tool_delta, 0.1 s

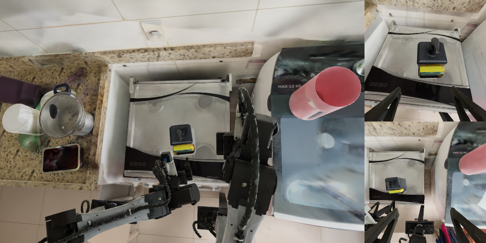R 64 620 100, 1 89 46, 100 0 -2, 93. L -168 834 45, -2 66 75, 100 -4 7, 93. Camera 937, -16 96 23, 99 16 0

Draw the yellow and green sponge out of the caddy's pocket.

L497512503502504501500
